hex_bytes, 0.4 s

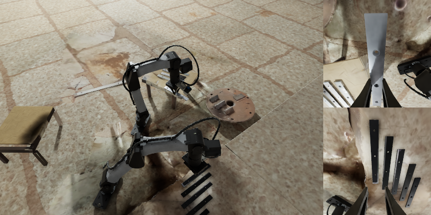R 151 923 477, 7 100 -1, 60 -5 -80, 33. L 86 880 978, 9 100 3, -68 8 -73, 21. Camera 1112, 0 72 69, 100 0 0

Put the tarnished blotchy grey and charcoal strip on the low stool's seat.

800800800800800800A615636C77E181B7CF6D7FFF
